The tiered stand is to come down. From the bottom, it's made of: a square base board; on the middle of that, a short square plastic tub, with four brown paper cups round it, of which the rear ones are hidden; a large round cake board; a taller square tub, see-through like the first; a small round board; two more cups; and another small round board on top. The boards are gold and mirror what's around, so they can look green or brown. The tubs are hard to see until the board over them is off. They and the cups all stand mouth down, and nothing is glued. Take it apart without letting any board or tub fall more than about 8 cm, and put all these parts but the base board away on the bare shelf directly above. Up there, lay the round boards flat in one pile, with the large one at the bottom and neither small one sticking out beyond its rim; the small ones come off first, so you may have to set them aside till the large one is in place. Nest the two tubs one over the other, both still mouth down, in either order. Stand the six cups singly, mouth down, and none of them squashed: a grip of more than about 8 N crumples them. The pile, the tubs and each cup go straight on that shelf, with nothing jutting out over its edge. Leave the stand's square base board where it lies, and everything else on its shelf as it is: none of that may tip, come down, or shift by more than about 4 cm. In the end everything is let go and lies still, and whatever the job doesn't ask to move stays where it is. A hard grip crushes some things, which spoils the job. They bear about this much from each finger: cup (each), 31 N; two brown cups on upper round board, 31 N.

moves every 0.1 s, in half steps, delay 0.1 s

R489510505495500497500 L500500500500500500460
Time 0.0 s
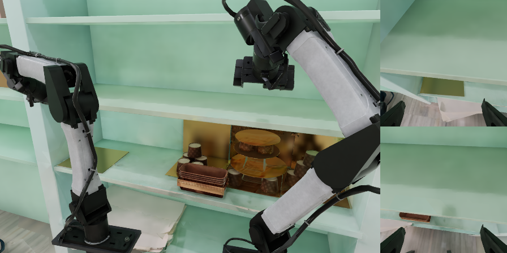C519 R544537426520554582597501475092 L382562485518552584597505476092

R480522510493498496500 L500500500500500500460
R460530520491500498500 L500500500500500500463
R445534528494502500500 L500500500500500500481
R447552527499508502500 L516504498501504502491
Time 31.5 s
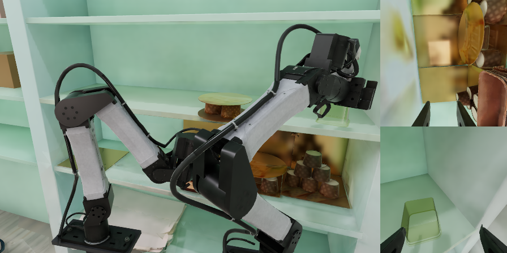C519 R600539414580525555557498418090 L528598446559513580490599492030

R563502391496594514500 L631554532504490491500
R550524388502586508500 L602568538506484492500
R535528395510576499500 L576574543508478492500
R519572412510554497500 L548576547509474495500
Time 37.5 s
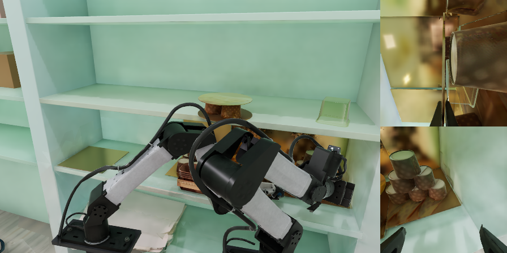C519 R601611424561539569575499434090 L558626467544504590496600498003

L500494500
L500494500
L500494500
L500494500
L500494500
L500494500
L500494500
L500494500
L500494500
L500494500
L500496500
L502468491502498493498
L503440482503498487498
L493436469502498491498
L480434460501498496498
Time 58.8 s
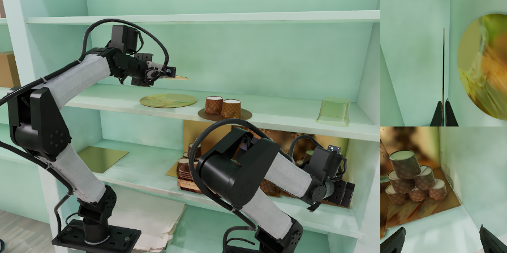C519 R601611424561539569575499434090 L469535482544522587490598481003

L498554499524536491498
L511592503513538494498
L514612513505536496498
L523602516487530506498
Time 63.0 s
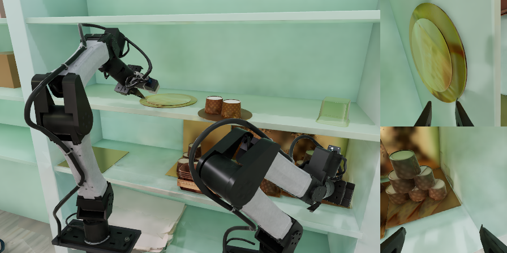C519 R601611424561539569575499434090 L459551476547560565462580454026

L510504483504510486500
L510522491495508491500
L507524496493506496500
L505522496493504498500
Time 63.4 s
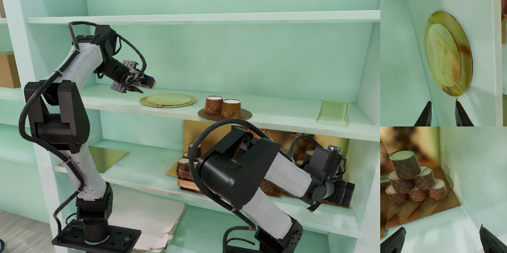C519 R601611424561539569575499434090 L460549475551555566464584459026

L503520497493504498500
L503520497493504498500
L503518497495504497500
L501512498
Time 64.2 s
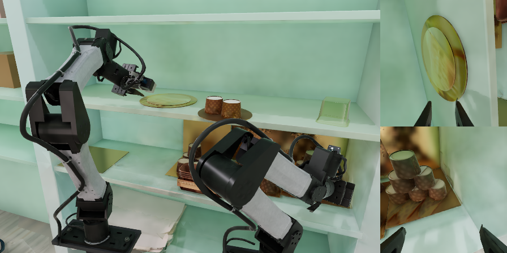C519 R601611424561539569575499434090 L460551474554556564465583457026

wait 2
L499470496505498495540
L500440492507498488540
L509424487502500477531
L520418482493502469512
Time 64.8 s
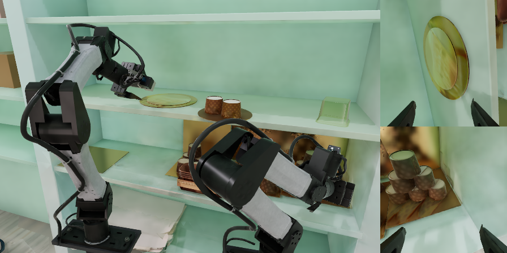C519 R601611424561539569575499434090 L460546473555552565468585459072

L541456484474502458506
L555484489459502449500
L571500478444502443500
L584502466438504441500
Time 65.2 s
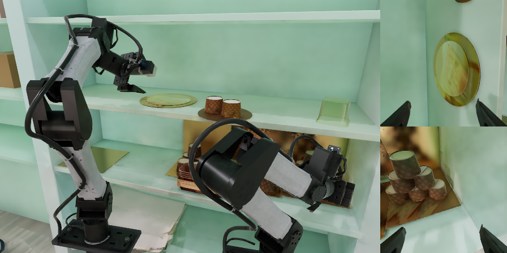C519 R601611424561539569575499434090 L466541471566548557485583447078

L594506463432504442500
L595514467429504445500
L595518467423504449500
L592522466419504454500
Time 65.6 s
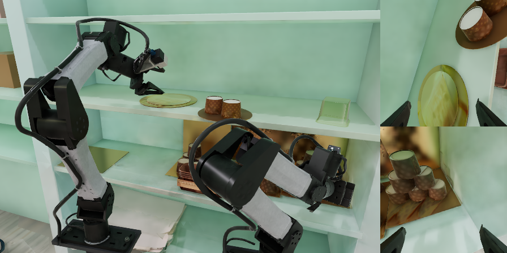C519 R601611424561539569575499434090 L480542465581542540503566425078

L592520464414504460500
L592520464413506464500
L588520465413508470500
L585522464414508476500
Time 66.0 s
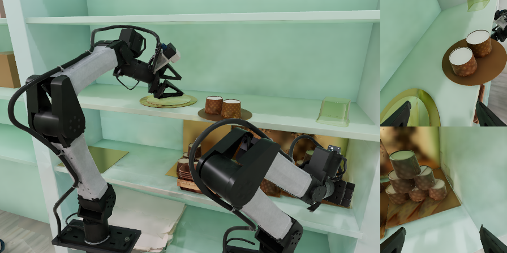C519 R601611424561539569575499434090 L495544460591537521508534406078

L565512471429504483500
L544504477445500488500
L523500487463498494500
L515502494477500498500
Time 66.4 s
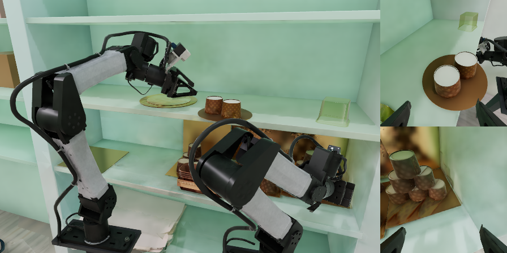C519 R601611424561539569575499434090 L502545457594534510508507401078

L512504497485500500500
L510504499490502501500
L510502497494502500500
L510502497494502500500
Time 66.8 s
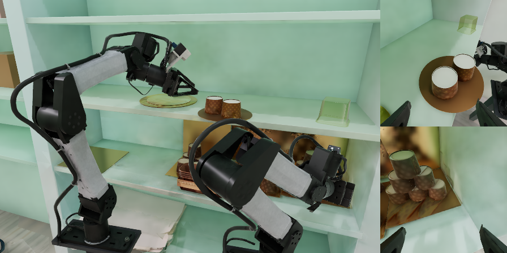C519 R601611424561539569575499434090 L503545457594534509509502400078

L508500498
L504498499
hold
L502496499
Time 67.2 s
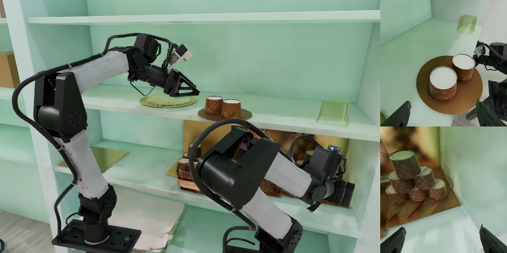C519 R601611424561539569575499434090 L503546457594534508508500400078

L502496499
L500496500
L500496500
L500496500
L500496500
L500496500
L500496500
L509506502
L518518503
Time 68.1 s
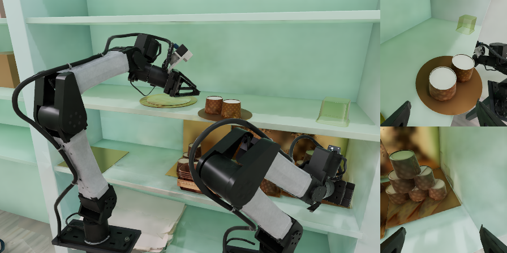C519 R601611424561539569575499434090 L504545457594533507508501400078

L526538505499500504500
L529560508492498508500
L533566514492494508500
L533568516492492508500
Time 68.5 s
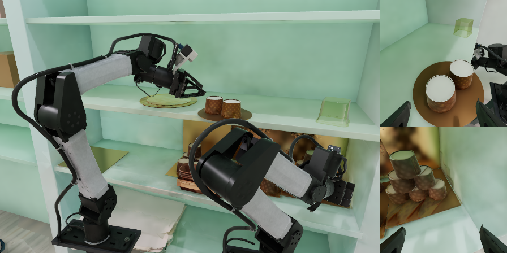C519 R601611424561539569575499434090 L510547456595531505504505400078

L535566513490492509500
L535562515490492509500
L527550513490490509500
L516540514491490507500
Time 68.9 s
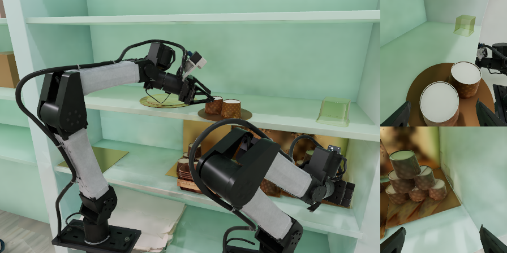C519 R601611424561539569575499434090 L516552456595531505504504400078

L506532513493490506500
L501532510494492508500
L498536509494494508500
L498534509494494508500
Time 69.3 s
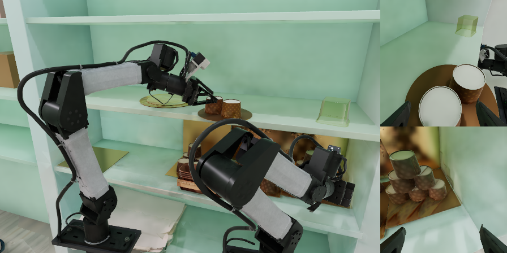C519 R601611424561539569575499434090 L517551457595531506505504400078

L498534509494494508500
L498534509494494508500
L498528507495494505500
L497518505497496505500
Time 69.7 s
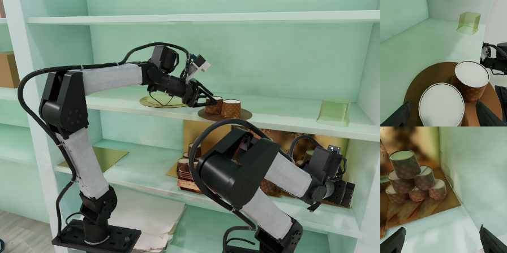C519 R601611424561539569575499434090 L517555458594533507507502400078

L499508502
hold
hold
L499498498500502500495
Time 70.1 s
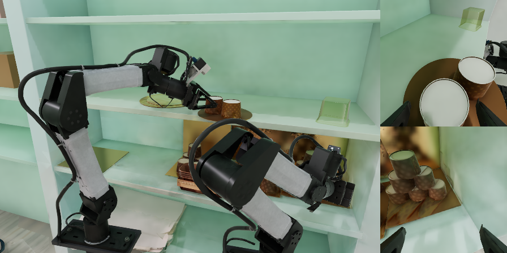C519 R601611424561539569575499434090 L517556458594534508508502400078

L499498498500502500495
L502496499499502498495
L502496499501502498495
L500496500501502498495
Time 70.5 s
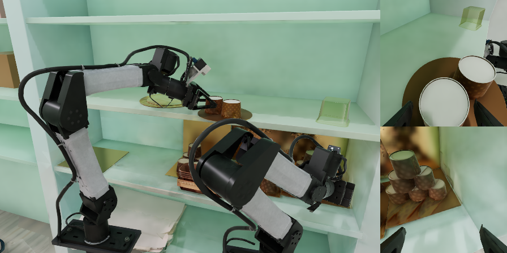C519 R601611424561539569575499434090 L517556458593535508508501400070

L499494498501502498495
L499494498501502498495
L499496498501502498495
L500496500499500498495
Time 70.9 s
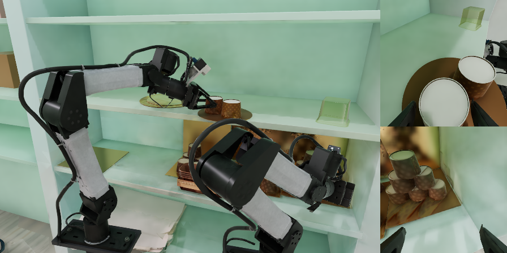C519 R601611424561539569575499434090 L517556458594534508508501400063

L500498500500500500495
L498500501500500500495
L498500501500500500495
L500500500500500500495
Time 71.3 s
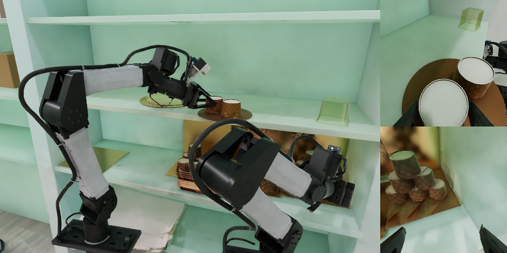C519 R601611424561539569575499434090 L517556458594534507507501400056

L500500500500500500495
L498500501500500500495
L498500501500498500495
L500500500500500500495
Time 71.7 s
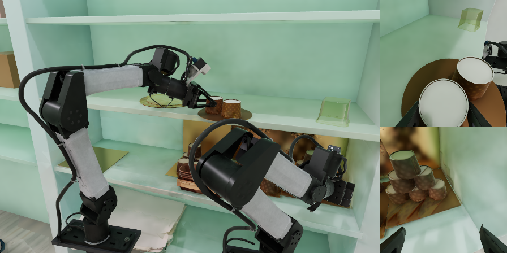C519 R601611424561539569575499434090 L517556458594534507507501400053

L500500500500500500495
L498500501500498500509
hold
L495474504503498497500
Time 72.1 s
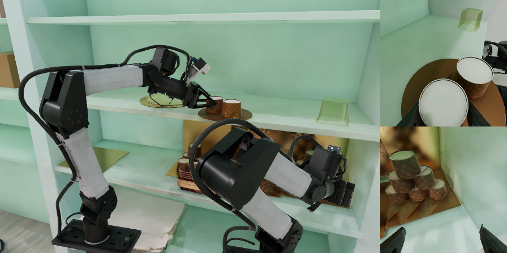C519 R601611424561539569575499434090 L517556458594534507507501400053

L489448505509498493500
L480436502507500496500
L471428500505500496500
L477448498504502499500
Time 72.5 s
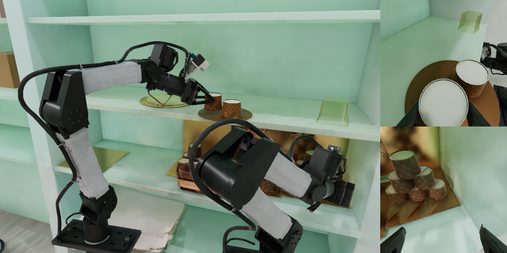C519 R601611424561539569575499434090 L515551458594534508508500400053

L486468496504502499500
L495480497
L496482499
L496480501
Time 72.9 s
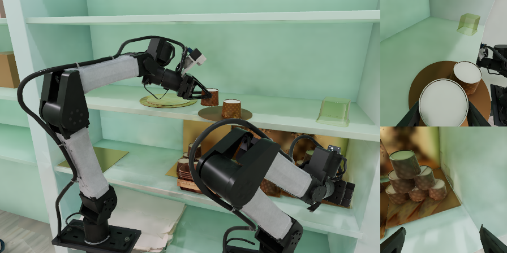C519 R601611424561539569575499434090 L513549457593535507508499400053

L496480501506502498500
L496480501506502498500
L498478501505502496500
L499486502
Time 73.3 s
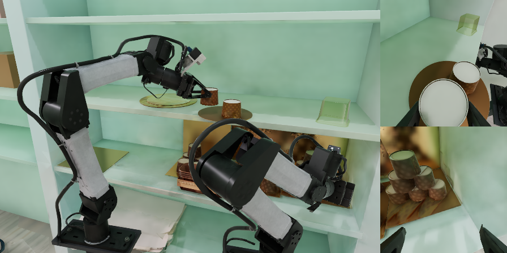C519 R601611424561539569575499434090 L513547457594535507507500400053

L501494502
hold
hold
hold
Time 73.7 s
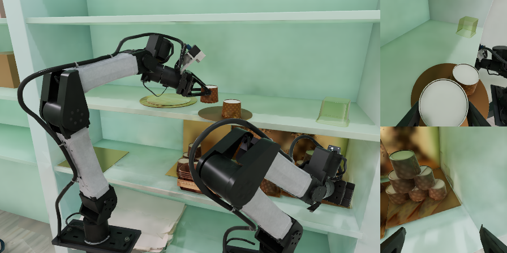C519 R601611424561539569575499434090 L513546457594534507507501400053

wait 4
L507506510500494500500
L514512521500490500500
L525512545498476499500
L531516566493462498500
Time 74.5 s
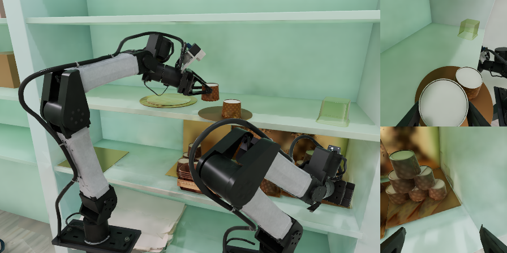C519 R601611424561539569575499434090 L514544461595530511510505401053

L539512589492446494500
L544510606490434493500
L536500606488426493500
L527482603489420491500
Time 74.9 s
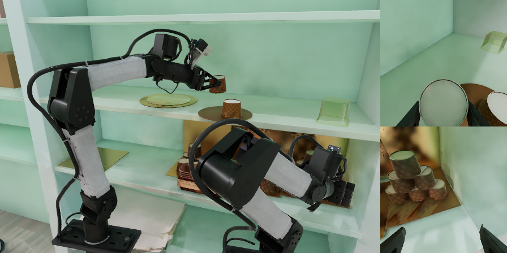C519 R601611424561539569575499434090 L523543474591526534534505406053

L518468595493416491500
L512470586492414494500
L511500582489418497500
L510524580487422497500
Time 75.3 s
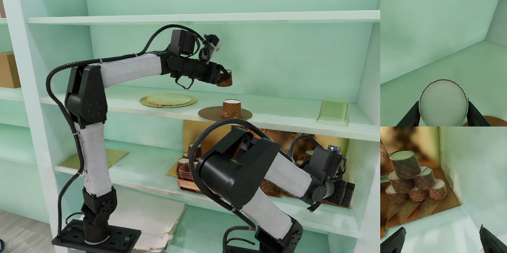C519 R601611424561539569575499434090 L529538486574525563564503423053

L501556570490440501500
L491574558490456503500
L489582536491472505500
L495598520486484510500
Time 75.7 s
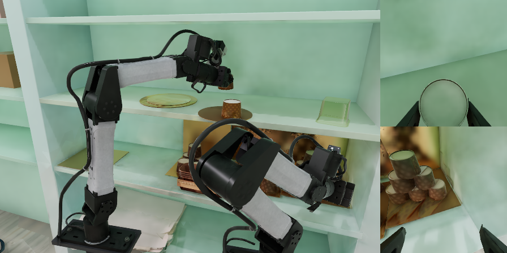C519 R601611424561539569575499434090 L530545495559527576579501439053

L499584511488490510500
L500558506491492507500
L497536503495492504500
L494526502497492503500
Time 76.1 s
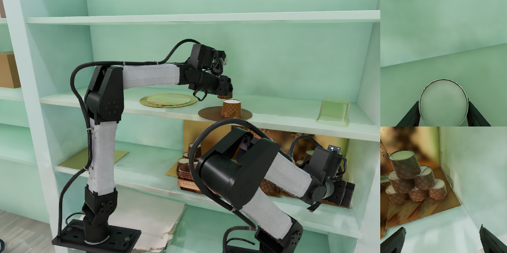C519 R601611424561539569575499434090 L531553495557532576580502440053

L495528504497492503500
L495526504497492503500
L496522501497494503500
L498514501
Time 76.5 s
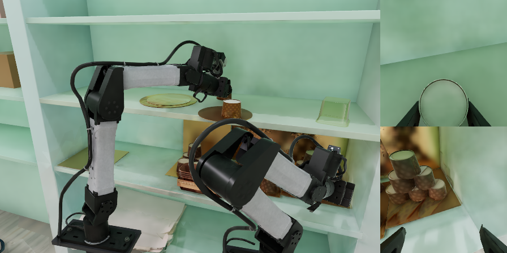C519 R601611424561539569575499434090 L530555496554533577581502442053

L501510498
L503506497
L505504496
L503502497
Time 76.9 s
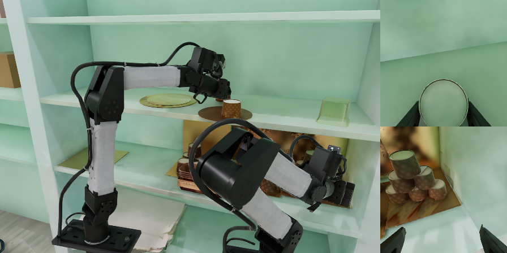C519 R601611424561539569575499434090 L530556496553534578582502443053

hold
hold
hold
hold
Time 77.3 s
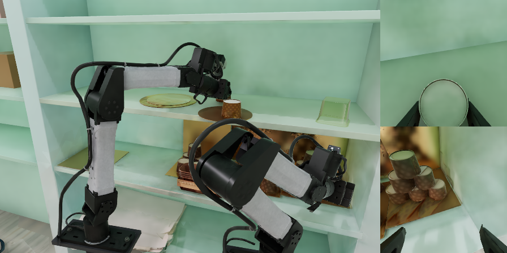C519 R601611424561539569575499434090 L530556496553534577582502443053

L502498499500500500525
L502498499500500500525
L502498499500500500513
hold
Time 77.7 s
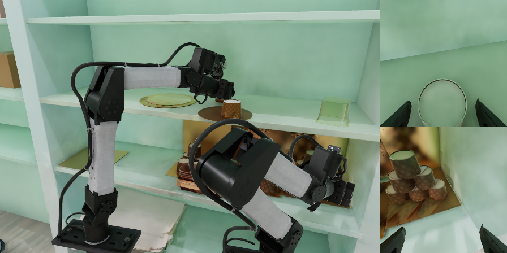C519 R601611424561539569575499434090 L530556496553534577582502443077

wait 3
L500496500
L498496501
L498496501
L498496501
L498496501
L498496501
L498496501
L498496501
L492456488504500493500
L485418475511500487500
L471404456511500487500
L456402440507500490500
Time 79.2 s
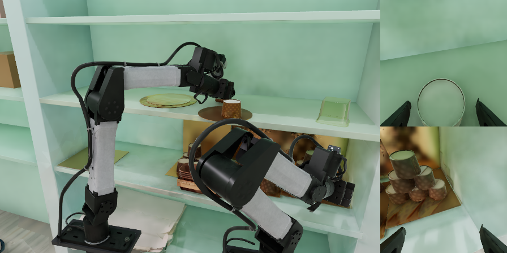C519 R601611424561539569575499434090 L529554494554534577582502442078

L450412418508504492500
L453428407508506492500
L457456383509514493500
L459490370506518498500
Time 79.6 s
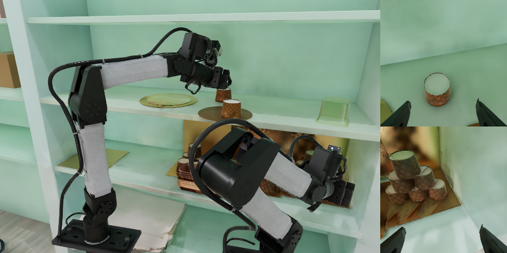C519 R601611424561539569575499434090 L523542479558529576579501439078

L463498361506520498500
L464494356506522498500
L473500373504518499500
L480510393501514502500
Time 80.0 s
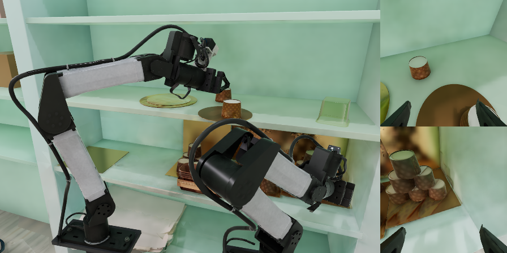C519 R601611424561539569575499434090 L519540454570526567569501428078

L504532424494506508500
L520546445491502513500
L518542468490498509500
L512534482491498507500
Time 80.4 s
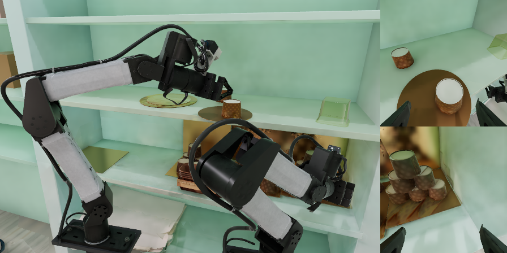C519 R601611424561539569575499434090 L522545441572532562564503424078

L500516494
L498508499
L498506499
L498506499
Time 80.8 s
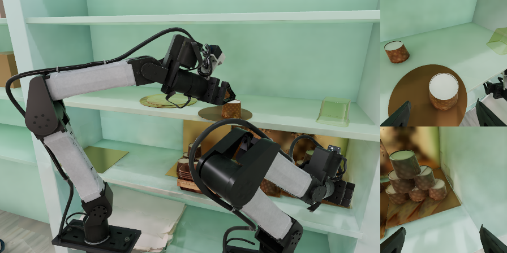C519 R601611424561539569575499434090 L522546441571534562565501424078

L498506499
L498506501
L498506501
L498506501
L498506501
L498506499
L498504499
hold
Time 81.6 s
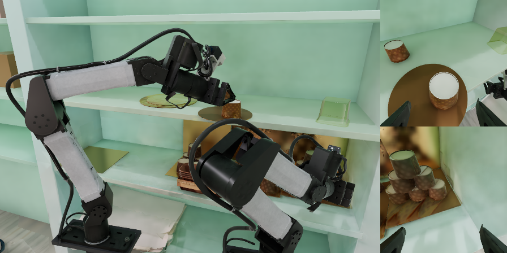C519 R601611424561539569575499434090 L522547441571534562565501424078

hold
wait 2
L506510507
L514524513501500502500
L527538523
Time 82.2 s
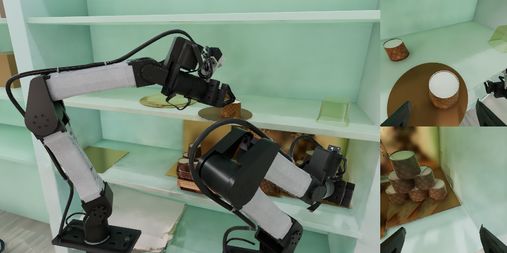C519 R601611424561539569575499434090 L522548441571534562565502424078

L538546531
L547554541
L550556544500502506500
L540536532
